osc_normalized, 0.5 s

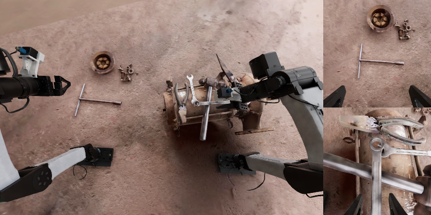R 250 -211 244, -6 60 -80, 99 11 1, 41. L 277 427 313, 48 0 -88, 0 -100 0, 95. Camera 82 3 774, 25 3 -97, 5 -100 -2

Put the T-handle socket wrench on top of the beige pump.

[0.002, 0.000, 0.048, -0.013, 0.003, 0.000, 0.13, 0.025, 0.012, -0.081, 0.003, 0.009, 0.148, -0.13]
